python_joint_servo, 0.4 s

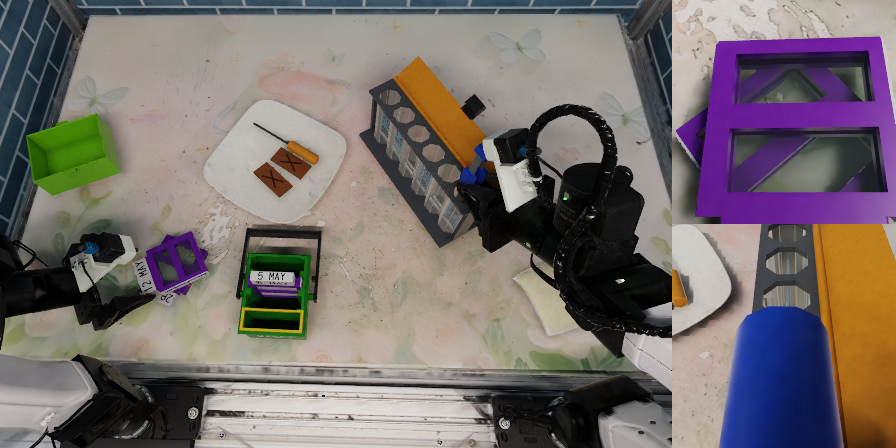R joints 17 60 24 6 -14 -6, 302 -170 151, 73 49 -48, 54 -84 -3, 25. L joints 45 92 34 -47 46 113, 197 334 31, 37 -63 -68, -88 -48 -3, 81. Camera 14 -2 709, 38 3 -93, 3 -100 -3
right.servo_j([0.297, 1.040, 0.427, 0.102, -0.251, -0.102])
right.gripper.move(0.025)
left.servo_j([0.784, 1.605, 0.591, -0.812, 0.794, 1.968])
left.gripper.move(0.081)

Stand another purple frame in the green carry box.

right.gripper.move(0.024)
left.servo_j([0.788, 1.603, 0.567, -0.805, 0.801, 1.946])
left.gripper.move(0.078)
